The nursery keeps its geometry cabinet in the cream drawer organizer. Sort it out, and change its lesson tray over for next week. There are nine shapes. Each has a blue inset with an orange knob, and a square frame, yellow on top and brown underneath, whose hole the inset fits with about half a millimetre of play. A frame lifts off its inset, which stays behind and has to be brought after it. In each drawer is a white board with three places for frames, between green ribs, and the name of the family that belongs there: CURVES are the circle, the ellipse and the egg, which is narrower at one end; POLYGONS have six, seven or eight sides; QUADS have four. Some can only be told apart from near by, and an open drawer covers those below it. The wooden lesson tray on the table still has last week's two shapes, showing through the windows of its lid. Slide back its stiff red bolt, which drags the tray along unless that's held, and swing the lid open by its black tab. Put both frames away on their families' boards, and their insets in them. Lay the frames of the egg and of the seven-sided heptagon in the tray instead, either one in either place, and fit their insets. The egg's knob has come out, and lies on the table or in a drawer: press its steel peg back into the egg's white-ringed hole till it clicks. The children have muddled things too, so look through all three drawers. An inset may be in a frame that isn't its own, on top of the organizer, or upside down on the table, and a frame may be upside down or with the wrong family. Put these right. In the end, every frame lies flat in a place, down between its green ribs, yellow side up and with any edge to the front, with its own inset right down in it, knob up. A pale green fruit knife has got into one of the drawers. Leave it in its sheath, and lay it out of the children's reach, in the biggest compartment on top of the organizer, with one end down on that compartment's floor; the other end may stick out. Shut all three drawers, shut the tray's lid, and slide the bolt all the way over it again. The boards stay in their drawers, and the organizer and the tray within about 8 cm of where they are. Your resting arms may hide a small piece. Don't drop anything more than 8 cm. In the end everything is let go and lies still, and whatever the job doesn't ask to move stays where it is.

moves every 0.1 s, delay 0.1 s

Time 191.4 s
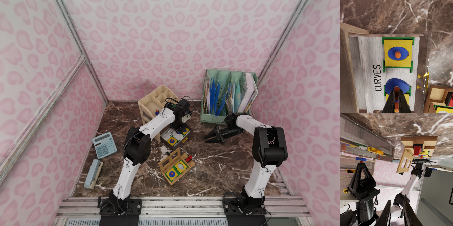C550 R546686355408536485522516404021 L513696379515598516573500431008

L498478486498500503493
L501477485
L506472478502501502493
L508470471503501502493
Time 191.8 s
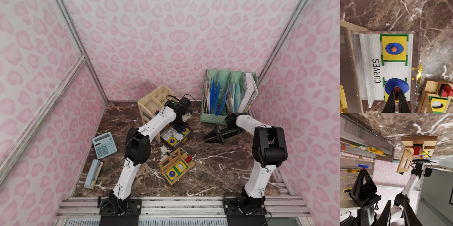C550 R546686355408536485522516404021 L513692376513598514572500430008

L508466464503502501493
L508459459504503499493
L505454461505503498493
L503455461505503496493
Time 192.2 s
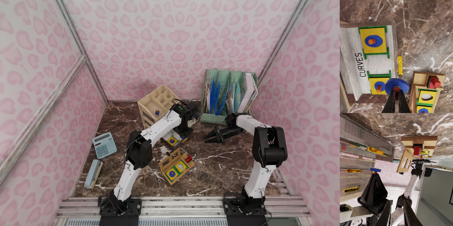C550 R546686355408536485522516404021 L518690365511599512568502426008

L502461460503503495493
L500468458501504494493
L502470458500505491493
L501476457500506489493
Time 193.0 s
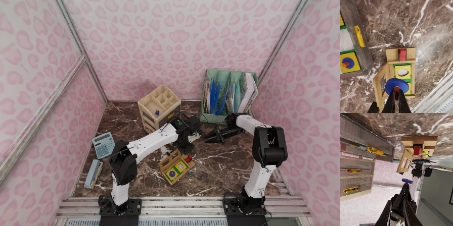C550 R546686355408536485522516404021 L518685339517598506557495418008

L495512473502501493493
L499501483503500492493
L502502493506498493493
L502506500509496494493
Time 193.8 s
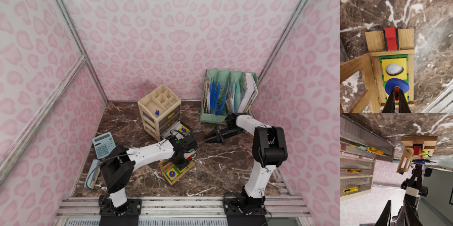C550 R546686355408536485522516404021 L512703328514599506557497418008

L504501505507497495493
L503500504506498496493
L504497504505498496493
L504496505504498496493
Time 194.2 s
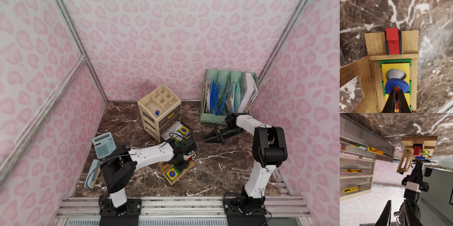C550 R546686355408536485522516404021 L513707329515598509558499419008

L503497504504498496493
L502499503503499497493
L501501503503499498493
L502499503503499498493
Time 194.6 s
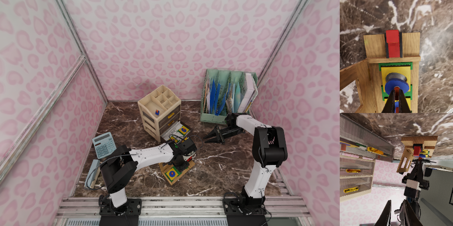C550 R546686355408536485522516404021 L513709329517598511559499419008

L502497503502499498493
L501495502502499498493
L501493502502499498493
L501493502
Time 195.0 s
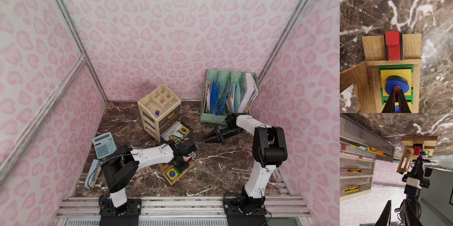C550 R546686355408536485522516404021 L513711329517598511559499419008

L500493502
L500492502
L500493501
L500493501
L500493501
L501493501
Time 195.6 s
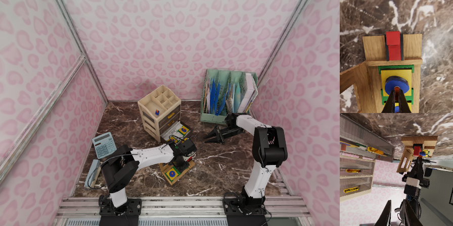C550 R546686355408536485522516404021 L513711329517598512559499419008

L501494501
L500497500
hold
hold
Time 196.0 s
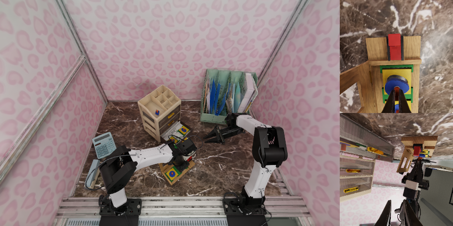C550 R546686355408536485522516404021 L514709330519597513559499419008

hold
L499501499500500501493
L499502499499499502493
L499503499498499503493
L499503498498499504493
L500503499498499503493
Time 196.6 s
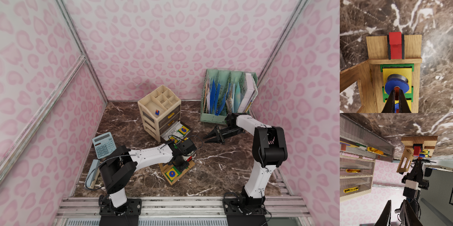C550 R546686355408536485522516404021 L513709330518598513560500420008

L501503500498499503493
L502504501498499502493
L502504501
L502505501
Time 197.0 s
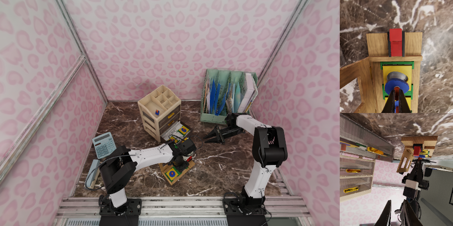C550 R546686355408536485522516404021 L512709329516598512561500420008

L502505501
L502504501
L501503500
hold
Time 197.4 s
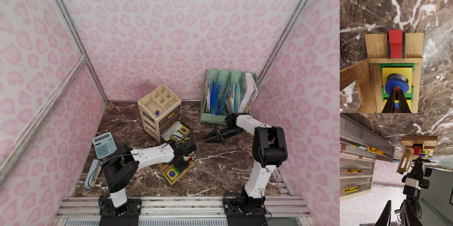C550 R546686355408536485522516404021 L513710329515598511561500421008

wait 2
L501501500
L501502500
L501503500
L502503500500501500493
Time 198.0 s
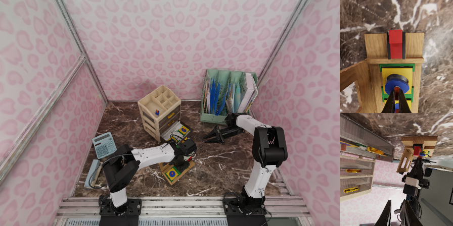C550 R546686355408536485522516404021 L513710329514598511561500421008

L502503501
L502503501
L502502501
L502501501
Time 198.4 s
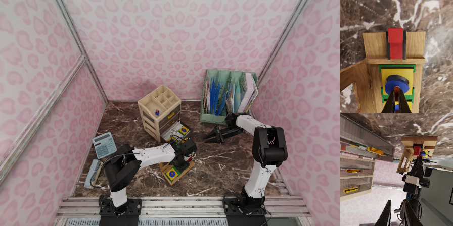C550 R546686355408536485522516404021 L513711329513599510561500421008

L503501501
L503502501
L502502501
L502503500
L501504500
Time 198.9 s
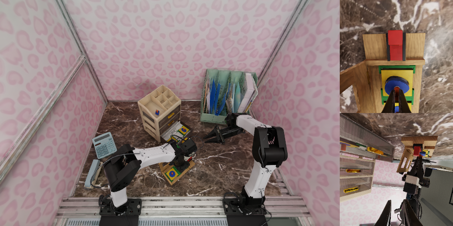C550 R546686355408536485522516404021 L513711329514598511561500421008

L500505500
L500505499
L499505499
L498504498
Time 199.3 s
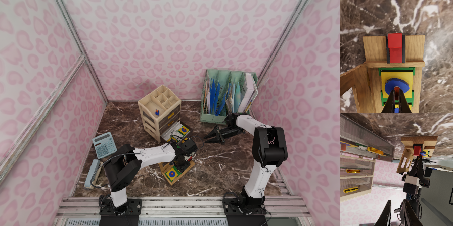C550 R546686355408536485522516404021 L514712330515598511561500421008

L498504498
L498504498
L498504498
L498503498
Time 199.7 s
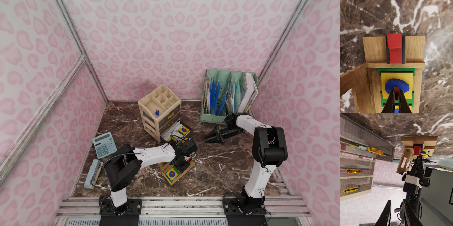C550 R546686355408536485522516404021 L514712330515598511561500421008

L499502499
hold
hold
hold
